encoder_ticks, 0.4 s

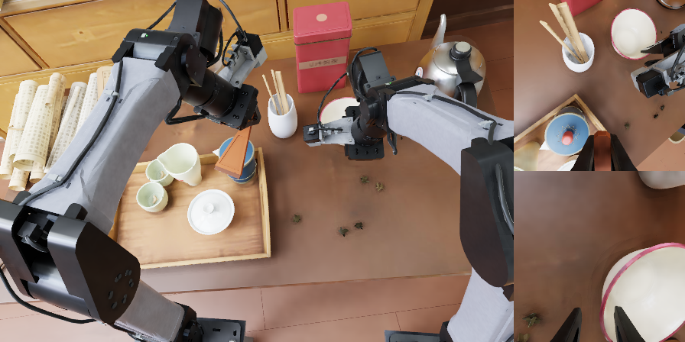R joints 18 110 76 -37 -4 -76, 396 -82 51, 27 17 -95, 96 5 28, 33. L joints -12 96 92 -65 18 10, 364 107 204, 26 -36 -90, -46 -86 21, 15. Camera 5 -4 714, 44 16 -89, 7 -99 -15
2254,3299,2910,1625,2000,1188,33,1914,3144,3098,1307,2251,2167,15

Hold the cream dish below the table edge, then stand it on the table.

2262,3326,2894,1682,2005,1193,34,1914,3144,3098,1307,2251,2167,0
